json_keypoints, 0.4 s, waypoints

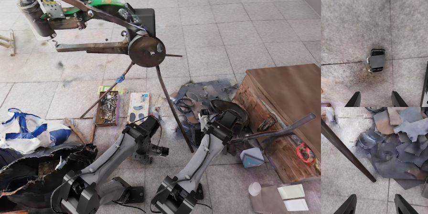R 202 -233 162, 41 9 -91, 4 -100 -8, 56. L 157 29 105, 5 0 -100, -99 15 -4, 45. Camera -108 -50 901, 55 -1 -84, -5 -100 -2
{"right": {"points": [152.8, -244.1, 271.0, 200.7, -194.8, 165.5, 203.9, -270.7, 159.1]}, "left": {"points": [151.5, 28.9, 224.5, 125.0, 33.9, 103.1, 188.9, 24.2, 106.0]}}

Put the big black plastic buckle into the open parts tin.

{"right": {"points": [152.8, -243.9, 271.3, 200.7, -195.5, 165.6, 203.7, -270.2, 159.4]}, "left": {"points": [149.4, 24.7, 205.6, 125.6, 29.5, 83.8, 188.7, 19.2, 87.9]}}
